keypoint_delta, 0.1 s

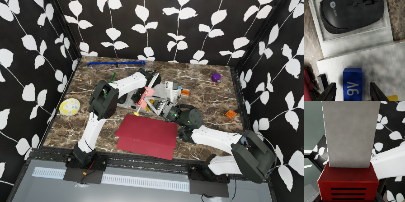R -14 534 353, -84 -49 25, -26 75 61, 50. L -74 852 553, -30 94 16, 46 0 89, 45. Camera 909, 1 84 54, 100 -2 0

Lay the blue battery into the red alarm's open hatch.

R500500500490531525511468475 L500500500479500460521500539
